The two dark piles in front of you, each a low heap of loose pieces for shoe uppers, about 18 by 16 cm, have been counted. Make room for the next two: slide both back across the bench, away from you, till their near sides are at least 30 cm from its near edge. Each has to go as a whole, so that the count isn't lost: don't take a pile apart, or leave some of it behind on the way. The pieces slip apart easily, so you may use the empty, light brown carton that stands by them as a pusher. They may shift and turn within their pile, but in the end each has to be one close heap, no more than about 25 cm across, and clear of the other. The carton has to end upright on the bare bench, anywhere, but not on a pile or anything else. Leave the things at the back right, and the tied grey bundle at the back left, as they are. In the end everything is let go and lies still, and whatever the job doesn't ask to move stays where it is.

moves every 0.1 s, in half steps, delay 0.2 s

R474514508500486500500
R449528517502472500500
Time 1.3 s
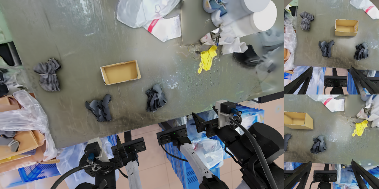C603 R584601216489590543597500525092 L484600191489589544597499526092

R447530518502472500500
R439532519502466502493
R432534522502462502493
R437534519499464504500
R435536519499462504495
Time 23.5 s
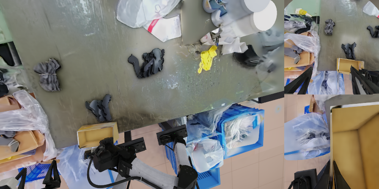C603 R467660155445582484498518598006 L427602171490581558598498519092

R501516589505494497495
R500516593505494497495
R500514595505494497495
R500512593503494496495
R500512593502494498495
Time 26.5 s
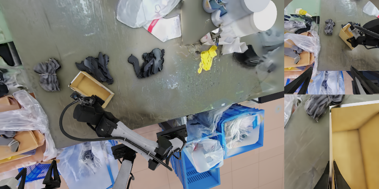C603 R454661220453584527567514573006 L427602171490581558598498519092

R476500468511508494495
R482512473509506493495
R489522490507506493495
R497524506507508495495
R498524512507506495495
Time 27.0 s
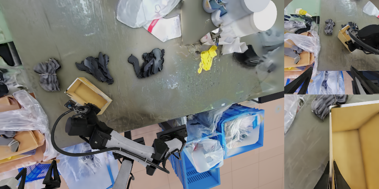C603 R449658212457585531570509571006 L427602171490581558598498519092

R500522512507506497495
R499526506507504495495
R500532502505504495495
R502538498503504492495
R504540501503504492495
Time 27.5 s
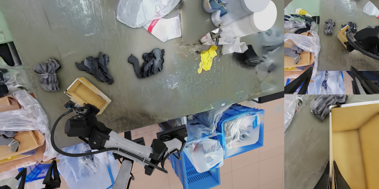C603 R448660212457584535571507570006 L427602171490581558598498519092

R508536503503504492495
R507530505503502492495
R507524507501502492495
R507522507501502494495
R505520507503502494495
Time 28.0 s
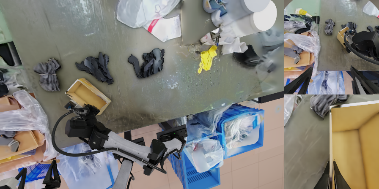C603 R448662211458584535571506570006 L427602171490581558598498519092

R505518507503502494495
R505518507503502494495
R505516507
R505516507
R505516507
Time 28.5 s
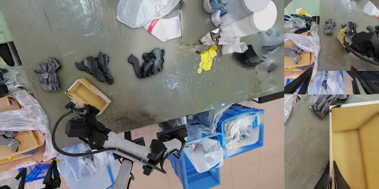C603 R448663211459584536571505570006 L427602171490581558598498519092

R503516505
R504516503
R502516500
R504514501
R504516501
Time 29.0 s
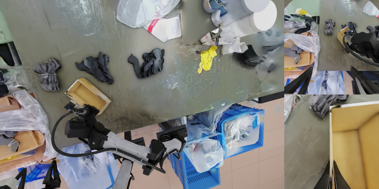C603 R448663211459583537572504570006 L427602171490581558598498519092

R504514501
R504514501
R502514498
R504514499
R502514500
R504510499498500498523
R504504499498500498523
R516464484496500499527
R529416468496498501512
R541378454498498502518
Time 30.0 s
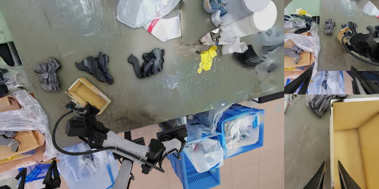C603 R448665211461584538572502569033 L427602171490581558598498519092

R544338448499500508512
R522346463504500517518
R517328456505500523512
R530330450501500518506
R527360457500500516512
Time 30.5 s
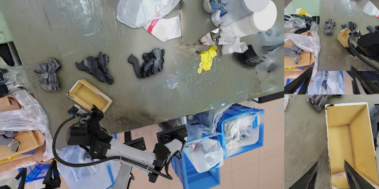C603 R456653206467587537572498570062 L427602171490581558598498519092

R520344459501500522512
R527328455503502523505
R518342462503502523500
R502358474504500529500
R498390484504500527500
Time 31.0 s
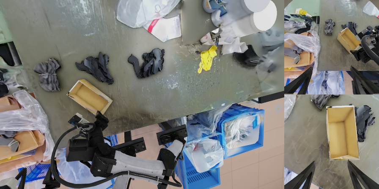C603 R463642199471589535572496570074 L427602171490581558598498519092

R504412486501502520500
R504416486501500520500
R504416486501500520500
R504422488501500518500
R502436488502500516500
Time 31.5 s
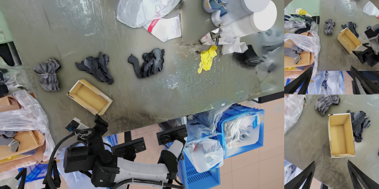C603 R463635198468587536572498569074 L427602171490581558598498519092

R499460490501498510500
R499484494
R496500497
R498504500
R498504500
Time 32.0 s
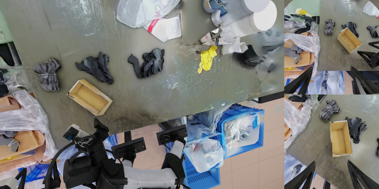C603 R463625197461584537572503569074 L427602171490581558598498519092

R500506500
R500506500
R500506502
R500506502
R500506502
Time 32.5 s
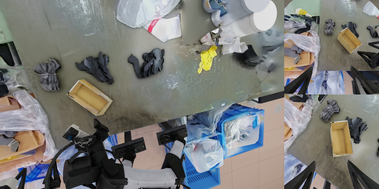C603 R463625197461584537572503569074 L427602171490581558598498519092

R500506502
R500506502
R500506500
R500506500
R500506500
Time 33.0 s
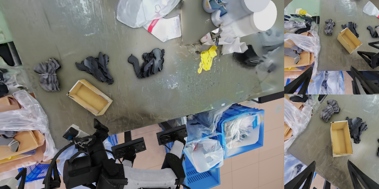C603 R463625197461584537572503569074 L427602171490581558598498519092

R500506500
R500506500
R500506500
R500506500
R500506500
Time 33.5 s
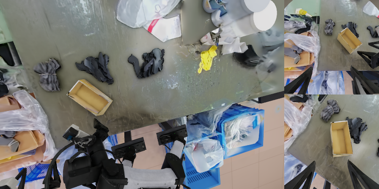C603 R463625197461584537572503569074 L427602171490581558598498519092

R500506500
R500506500
done
